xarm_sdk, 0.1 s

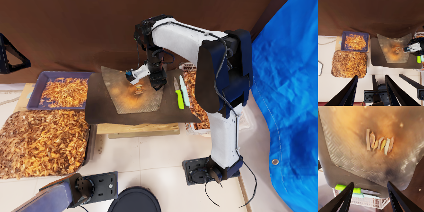R 384 -54 65, -6 -3 -100, 98 19 -6, 73. L 279 272 326, 49 -2 -87, -2 -100 1, 62. Camera 60 8 549, 39 -12 -91, -14 -99 7
right.set_servo_cartesian([383.8, -54.0, 65.2, -176.4, 1.3, 101.0])
right.set_gripper_position(655)
left.set_servo_cartesian([279.5, 272.4, 326.4, 179.4, -29.4, -0.7])
left.set_gripper_position(553)

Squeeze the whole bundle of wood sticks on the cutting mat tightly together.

right.set_servo_cartesian([386.9, -49.9, 91.4, -179.7, 0.0, 102.0])
right.set_gripper_position(654)
left.set_servo_cartesian([279.5, 272.5, 326.6, 179.4, -29.5, -0.7])
left.set_gripper_position(559)
